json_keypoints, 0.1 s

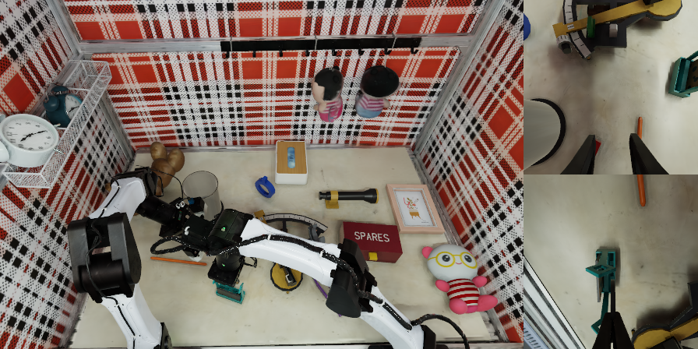R 187 143 123, 3 9 -100, 94 -35 -1, 4. L 324 248 123, -1 -64 -77, -100 1 1, 29. Camera -124 52 898, 64 0 -77, -1 -100 -1
{"right": {"points": [184.2, 131.6, 242.8, 176.2, 147.1, 123.5, 198.5, 138.7, 123.3]}, "left": {"points": [325.6, 324.9, 214.7, 299.5, 248.3, 122.8, 348.5, 247.8, 122.4]}}

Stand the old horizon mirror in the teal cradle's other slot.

{"right": {"points": [185.3, 139.6, 211.7, 178.0, 148.4, 91.8, 196.7, 141.4, 91.8]}, "left": {"points": [325.5, 325.0, 214.7, 299.2, 248.2, 122.8, 348.9, 247.7, 122.5]}}
